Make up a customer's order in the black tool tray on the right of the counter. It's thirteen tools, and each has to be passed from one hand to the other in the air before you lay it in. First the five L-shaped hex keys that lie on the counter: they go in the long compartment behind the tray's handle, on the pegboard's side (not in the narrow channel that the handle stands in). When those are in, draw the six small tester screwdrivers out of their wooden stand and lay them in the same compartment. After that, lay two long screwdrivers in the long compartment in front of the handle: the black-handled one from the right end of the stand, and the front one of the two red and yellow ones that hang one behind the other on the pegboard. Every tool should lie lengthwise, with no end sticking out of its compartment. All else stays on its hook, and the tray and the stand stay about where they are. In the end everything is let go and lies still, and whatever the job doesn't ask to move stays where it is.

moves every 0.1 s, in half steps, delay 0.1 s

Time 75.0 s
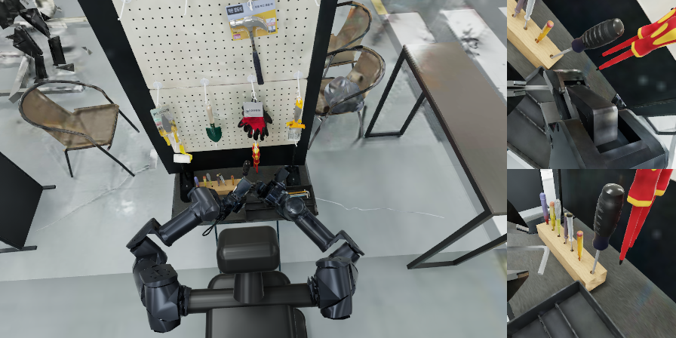C557 R484806424450571549562569463037e566774332 L477806416529573561575522438004e399762338

L502502496
hold
hold
hold
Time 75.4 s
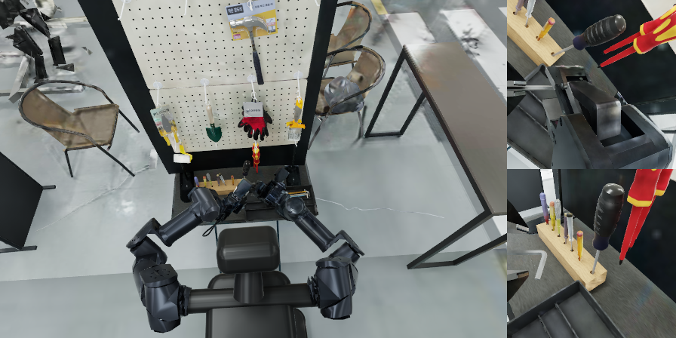C557 R484806424450571549562569463037e566774332 L477806415529574561575522438004e399762338

hold
R500500500500500500463
R500500500500500500463
R500500500500500500476
R500498502500500500495
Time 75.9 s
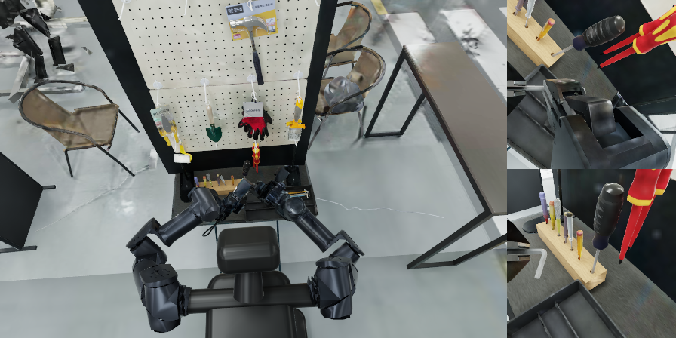C557 R484806424450572549562569463006e566774332 L477806415529574561575522438004e398762338

R500498502500500500495
R500498500500500500495
L502500498500502500520
L502498498500500500520
R509498511498504500495 L496486498500498500516
R519496519496508500495 L492478496500498498505
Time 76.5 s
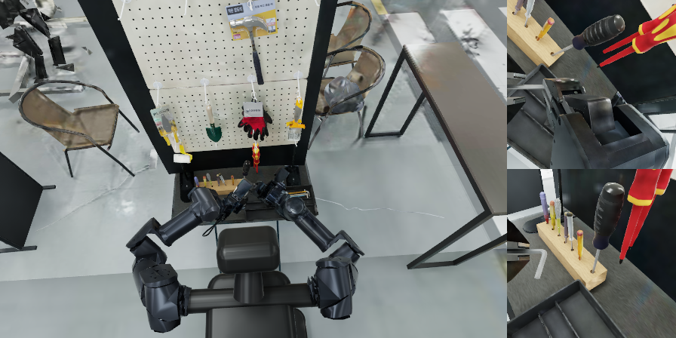C557 R484806424450572548562569462006e566773332 L477805414529574561575521438022e398761337

R542506529492516498495 L474482506504496496500
R560516534490522495495 L457494515504492496500
R548516527492518498495 L463500514502492496500
R547524521492518498495 L461510518502492494507
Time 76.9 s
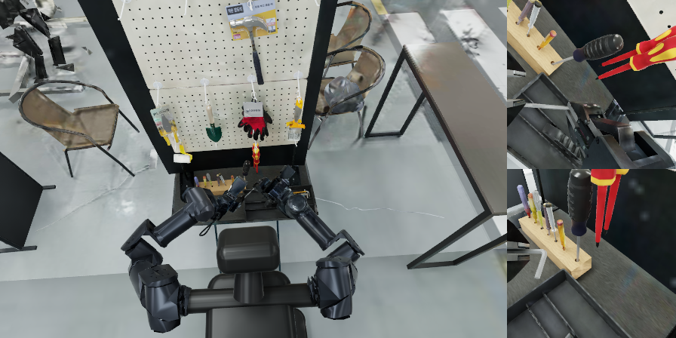C557 R493808430457575550558565451006e566773333 L472803416529572563578520441023e394761335

R557534518490520497495 L448520527504490494507
R565540516488522495495 L438530530504488494500
R567542516486522495495 L440530528502488492500
R567542518488522497495 L438530528502486494500
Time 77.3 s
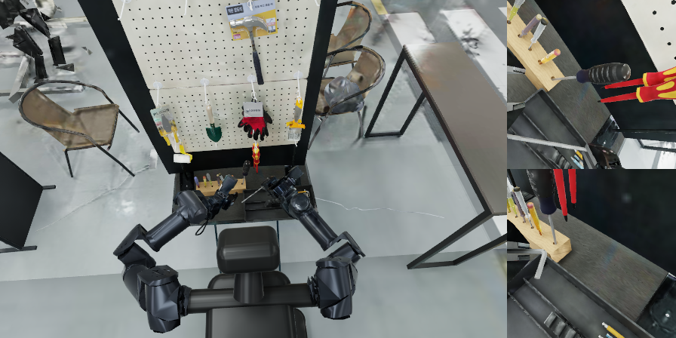C557 R502813433465579550552561440006e566773333 L463806422529568567582518446029e389760331

R567540518488524497495 L436528530504486494500
R565542516488524495495 L440530528504488494500
R563542516488522495495 L436532528502488494500
R563540516488522497495 L438530528502488492500
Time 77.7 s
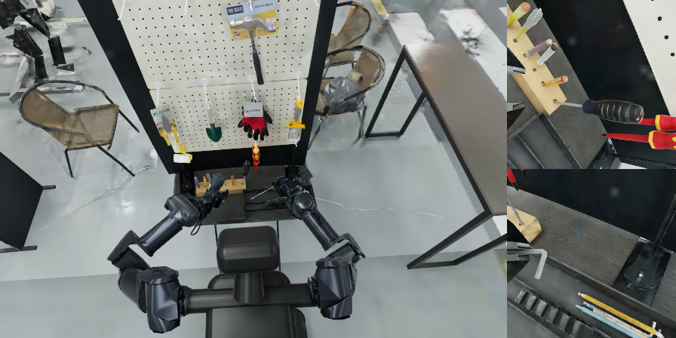C557 R515822437475584548543554428006e566773333 L452811428527564572588515454029e385761327

R565536518488522497495 L436528530504486494500
R563536518488522497495 L438530528504486494500
R563534520488522497495 L440530528502488492500
R563536518488522497495 L436530528502488494500
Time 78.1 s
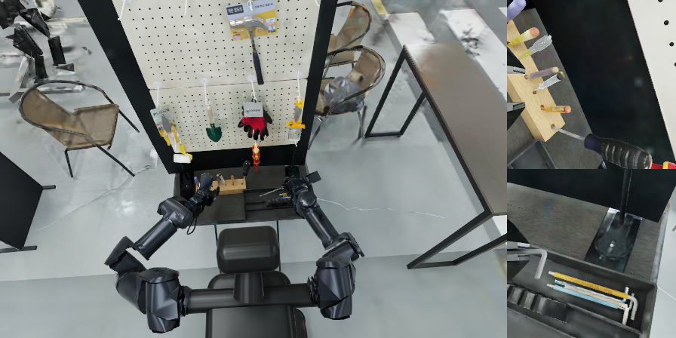C557 R528829440484588544532547418006e565772335 L441815434525560576592511462029e384761324

R565536518488524497495 L434528530504486494500
R563534518490522497495 L438528528504486492500e512516493
R553540519492518498495 L440532530502486492500e518518495
R545546517492516498495 L444532531502488492500
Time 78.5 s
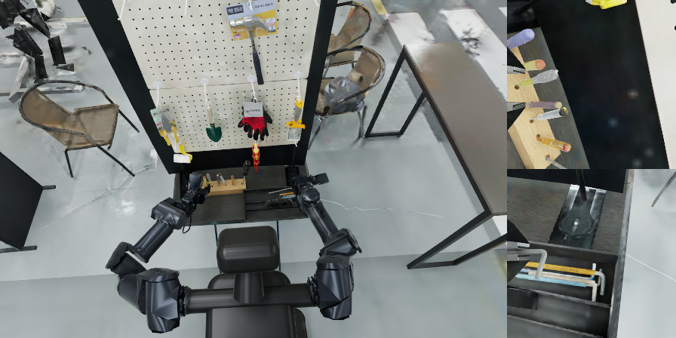C557 R540837444492592539519540410006e562770340 L429820441521556580595507470029e385763323

R535542512492514498495 L448528527502488494500
R519522509496508498495 L467518516502492498500
R508522506 L477516515502496498500
R504530504 L479516517502496496500
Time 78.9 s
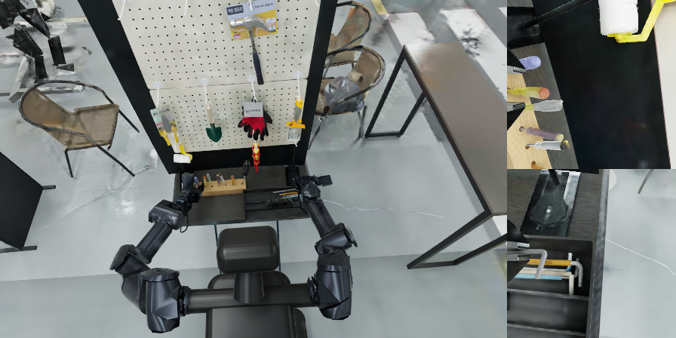C557 R546844446496593536512536408006e559767345 L421825446519553582597503476029e388765324

R504532500 L477516517500494498500
R504524502 L481512515
R504518502 L485508513502496498500
R502514500498502500495 L487508511
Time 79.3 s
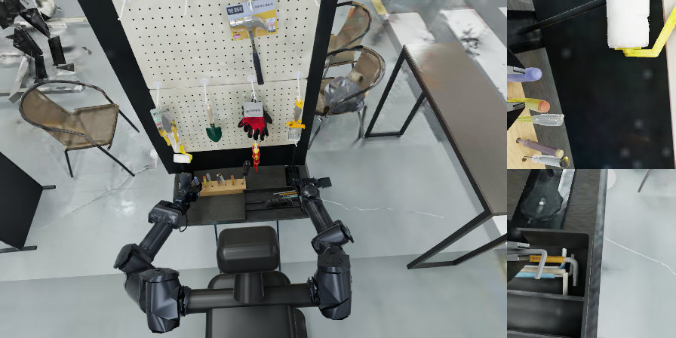C557 R546850447496593536512536408006e555764348 L417828448518553583598502478029e390766326

R502514500 L490508507
R502514502 L487506509
R502514502 L487508509502498500500
R502510502 L492506507
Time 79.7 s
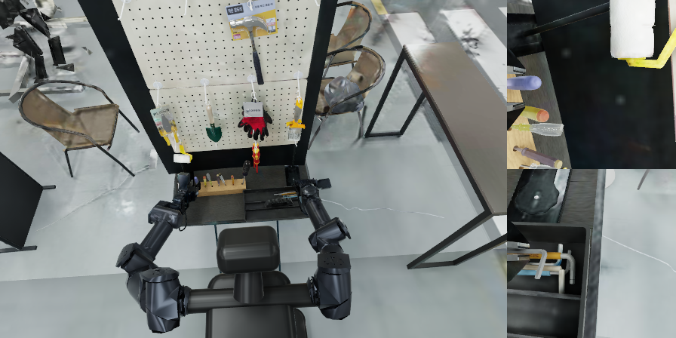C557 R547853447496593536512536407006e553762351 L415829450517552584598501479029e392766327

R502504500 L496504502
hold
hold
hold
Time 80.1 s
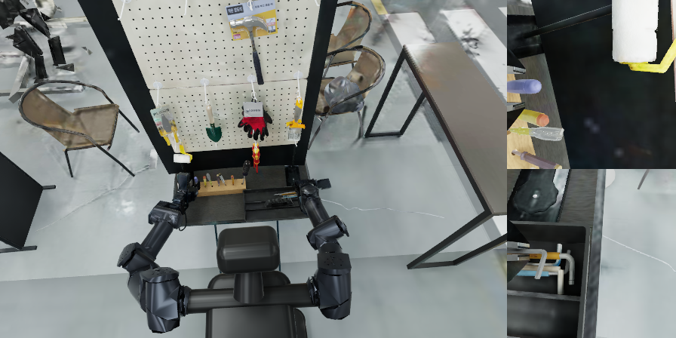C557 R547854447496593536512536407006e551760353 L415830451517551584598501480029e393766328

hold
R502502502 L500502508498498500500
R502502506 L499504514
R499498510 L505506524
R497494512 L506510530
R498494508500502500514 L506508528
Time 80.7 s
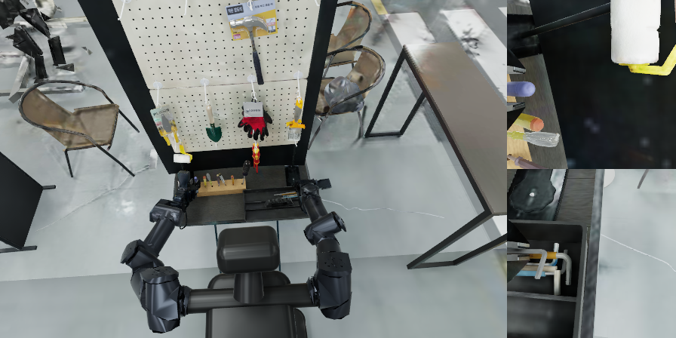C557 R547855448497593536512536407006e548757356 L415832455516552584598501480029e396766331

R498496506500502500507 L503504520
L501502510498500500470
L502500504500500500470
L500502500500500500482
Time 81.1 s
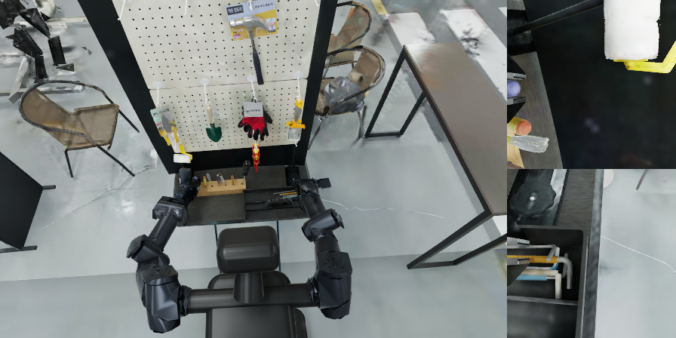C557 R547854448497593536511536407013e547755358 L416832458516552584598501480017e400765335

L500504498500500500485
L500504498498500500485
L500504498498500500485
R500486498
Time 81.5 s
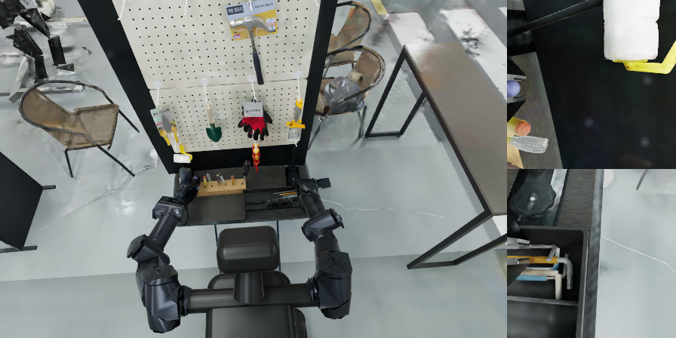C557 R547854448497593536511536407012e548755357 L416832458516552584598501481015e400765335

R500472496
R497456488504500504500e572566430 L500488498
R492450473502498506500 L500476498
R495464480 L500478502
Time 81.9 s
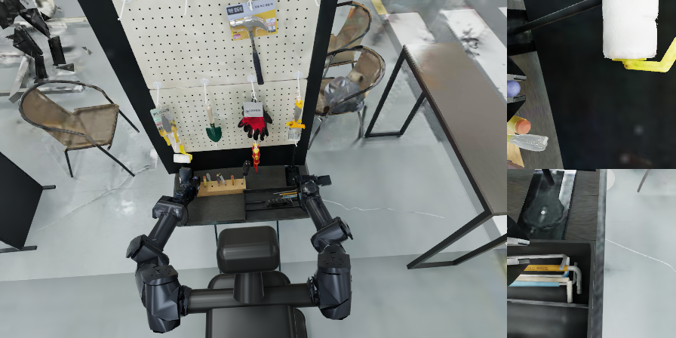C557 R545844447495593536510536407012e557764348 L416830457516553583598501480015e398764334

R471468480503498512500 L498456502
R447460477505500524500 L498430500
R437462476506500528524 L497422490
R439472476504500528524 L499438476502500498490
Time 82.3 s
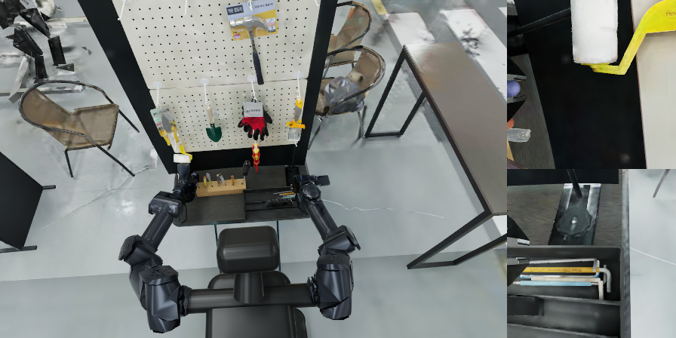C557 R537837445484591539506540409016e562769341 L416821457516553583598500481015e393763332

R451482479503498522516 L498460472
R449480479505498522500 L510472469503502490490
R441474478506498526500 L522478463503500482490
R447478481505500522500 L520488467501500484490
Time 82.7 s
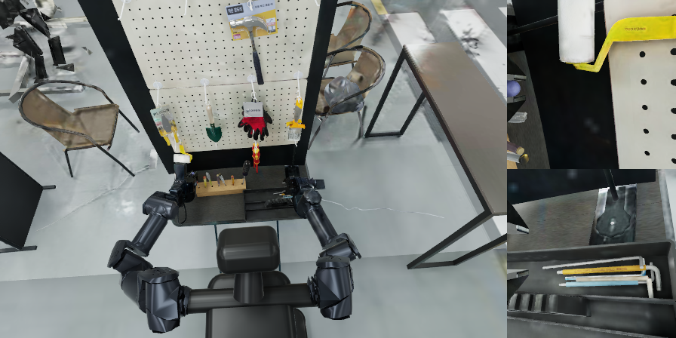C557 R526831441467585542500544410036e562773335 L418812451519551584598495481015e387762326

R447478481505500522500 L532488476501500480490
R439474480504498526500e503510478 L541486480504500474490e510524475
R445478483505498522500e507508484 L541490484503500476490e513526477
R451478483505498520500 L541492482502498474490
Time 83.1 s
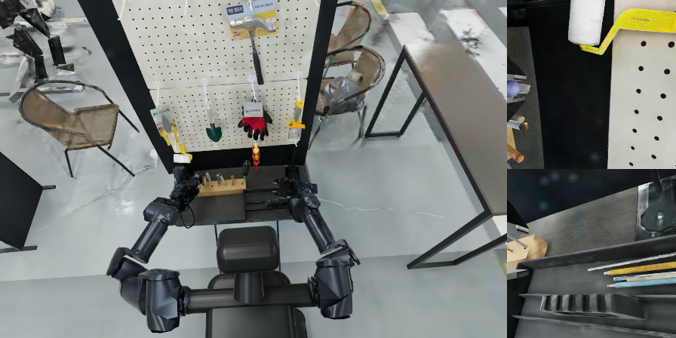C557 R512825438451575545491547412036e561777330 L426810446528546584596478480015e387766320

R443474478505498524500 L547486483504498472490
R447478481505500522500 L541490484503500476490
R447478481505500522500 L541492482502500474490
R441474480504498526500e499508484 L545486483502498472490
